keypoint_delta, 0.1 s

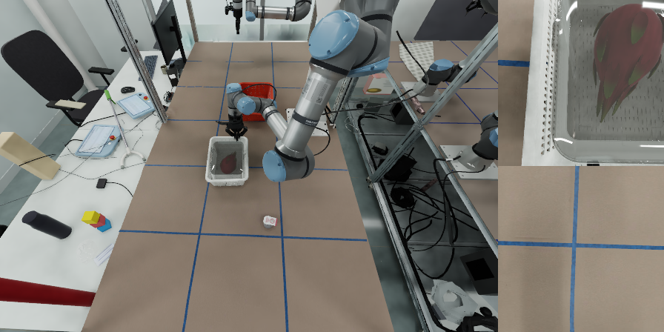R -104 778 1948, -3 100 6, 5 -6 100, 87. L -87 923 854, 0 98 -21, -100 0 -2, 1. Camera 1022, -2 81 58, 100 2 0

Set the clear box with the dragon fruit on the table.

L500517530506475434497475434
